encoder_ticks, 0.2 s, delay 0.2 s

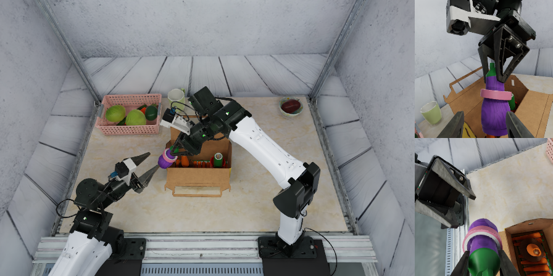R joints 44 105 114 -65 -41 -16, 238 75 316, -14 76 -63, 92 -13 -36, 30. L joints -15 24 19 13 35 8, 204 147 303, 63 -77 11, -74 -64 -22, 46. Camera -140 -36 950, 55 1 -83, 0 -100 -2
2546,3239,3346,1307,1584,1862,30,1875,2320,2259,2200,2447,2140,46

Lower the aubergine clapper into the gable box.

2516,3279,3434,1179,1649,1744,0,2062,2443,2456,1793,2660,2297,45
